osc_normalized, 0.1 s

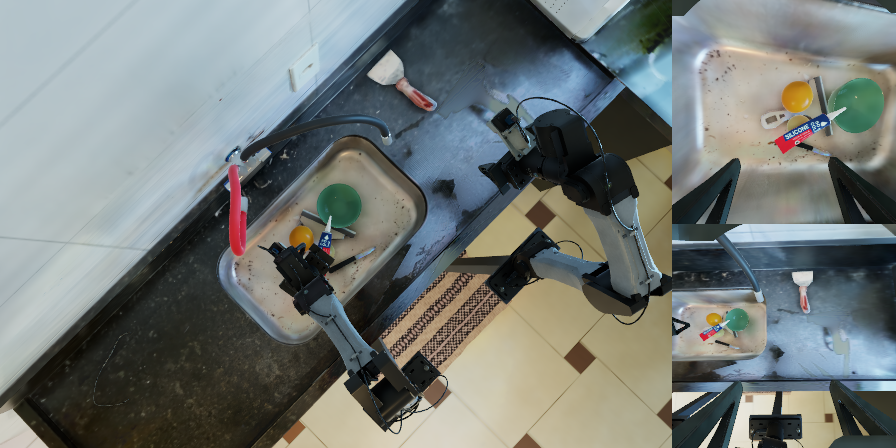R 276 -275 482, 51 0 -86, -1 -100 -1, 92. L 408 179 188, 29 -9 -95, 9 -99 12, 92. Camera 350 117 1409, 6 -6 -100, -71 -71 0

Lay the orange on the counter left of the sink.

[0.000, 0.000, 0.000, 0.000, 0.000, 0.000, -1.00, 0.027, -0.017, -0.050, -0.001, 0.008, 0.005, -1.00]
